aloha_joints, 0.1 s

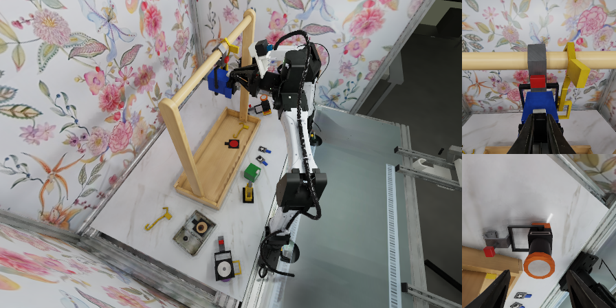R joints -12 104 89 -86 11 51, 278 -394 150, -22 -15 -97, -85 -45 26, 69. L joints -68 97 108 -11 -66 0, 298 -30 498, 100 -4 1, -4 -100 0, 17. Camera 92 508 883, 22 -52 -83, -92 -38 -1
[-1.179, 1.694, 1.883, -0.191, -1.145, -0.007, 0.19, -0.204, 1.807, 1.554, -1.506, 0.195, 0.894, 0.75]

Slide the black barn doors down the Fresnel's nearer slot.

[-1.174, 1.658, 1.824, -0.165, -1.131, -0.012, 0.11, -0.204, 1.807, 1.554, -1.506, 0.195, 0.894, 0.74]
